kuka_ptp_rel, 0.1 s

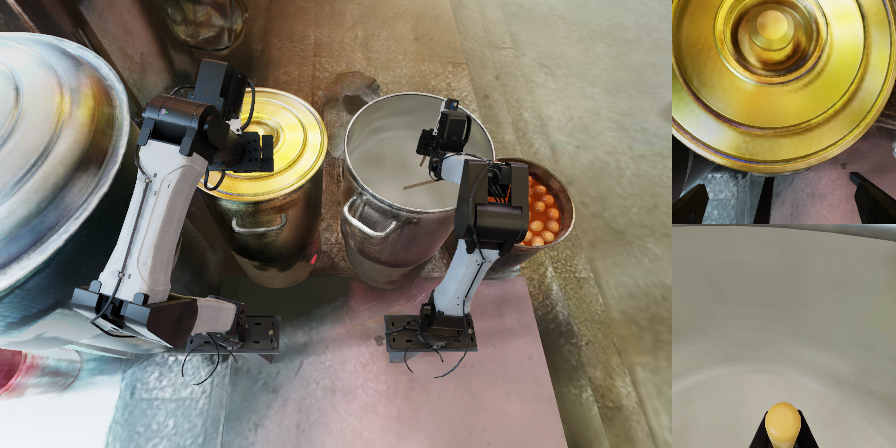R joints -5 109 62 13 2 7, 513 -283 299, 82 -11 -56, -19 -98 -9, 14. L joints -15 77 97 -84 -7 -15, 273 178 505, 46 0 -89, 2 -100 1, 95. Camera -145 11 1050, 46 -2 -89, -1 -100 2

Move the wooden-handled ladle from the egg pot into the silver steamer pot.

R: PTP_REL {A1 0.00, A2 -0.03, A3 -0.08, A4 0.00, A5 -0.07, A6 -0.08}
R: GRIP(0.0)
